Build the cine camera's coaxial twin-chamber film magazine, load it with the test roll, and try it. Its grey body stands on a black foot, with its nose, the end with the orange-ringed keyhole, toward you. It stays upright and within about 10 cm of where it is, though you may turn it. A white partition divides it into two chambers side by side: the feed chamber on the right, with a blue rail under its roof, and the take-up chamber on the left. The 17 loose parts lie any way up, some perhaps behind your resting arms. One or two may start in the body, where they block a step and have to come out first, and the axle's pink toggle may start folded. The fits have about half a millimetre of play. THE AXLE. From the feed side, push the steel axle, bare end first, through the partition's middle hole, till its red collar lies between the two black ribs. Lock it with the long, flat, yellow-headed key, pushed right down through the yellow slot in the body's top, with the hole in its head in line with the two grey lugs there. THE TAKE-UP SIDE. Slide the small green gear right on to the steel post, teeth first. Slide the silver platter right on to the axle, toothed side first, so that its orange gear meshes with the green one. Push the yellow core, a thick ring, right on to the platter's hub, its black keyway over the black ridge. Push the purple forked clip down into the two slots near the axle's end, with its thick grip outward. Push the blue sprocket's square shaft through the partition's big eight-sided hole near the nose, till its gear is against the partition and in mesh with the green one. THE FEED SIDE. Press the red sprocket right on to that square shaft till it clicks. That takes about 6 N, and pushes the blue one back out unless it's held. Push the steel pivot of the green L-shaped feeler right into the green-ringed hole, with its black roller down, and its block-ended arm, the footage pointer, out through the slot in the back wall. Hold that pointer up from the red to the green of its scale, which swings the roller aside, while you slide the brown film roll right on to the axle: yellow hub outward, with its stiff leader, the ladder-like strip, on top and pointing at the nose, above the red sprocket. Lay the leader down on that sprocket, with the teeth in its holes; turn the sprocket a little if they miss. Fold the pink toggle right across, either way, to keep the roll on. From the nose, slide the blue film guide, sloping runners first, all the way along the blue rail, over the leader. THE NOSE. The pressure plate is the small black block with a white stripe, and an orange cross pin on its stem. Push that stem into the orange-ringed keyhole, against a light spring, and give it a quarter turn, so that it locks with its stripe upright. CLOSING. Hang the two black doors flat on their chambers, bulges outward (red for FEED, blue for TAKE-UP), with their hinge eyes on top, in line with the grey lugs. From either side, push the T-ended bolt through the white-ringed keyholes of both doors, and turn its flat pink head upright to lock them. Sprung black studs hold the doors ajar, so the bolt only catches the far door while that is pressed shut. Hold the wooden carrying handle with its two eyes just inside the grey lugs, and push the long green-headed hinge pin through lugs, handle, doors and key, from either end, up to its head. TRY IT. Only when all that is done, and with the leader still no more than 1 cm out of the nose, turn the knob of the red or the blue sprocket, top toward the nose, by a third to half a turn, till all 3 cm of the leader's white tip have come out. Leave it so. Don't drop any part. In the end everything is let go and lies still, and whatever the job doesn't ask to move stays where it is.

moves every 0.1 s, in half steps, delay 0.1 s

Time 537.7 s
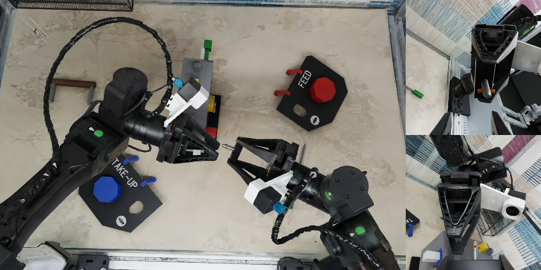C572 R514671294411501546531430564045 L505676294594513468487427432034

R503534497 L508494502
R503536495 L504494501
R503536495 L500496500
R503530497
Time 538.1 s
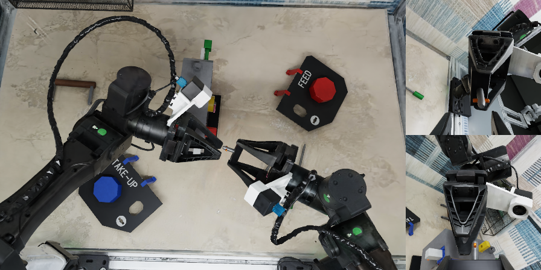C572 R514674293411501546532429563045 L506676294594513468487428432034

R503524497
R502520499
R502522499
R502522499
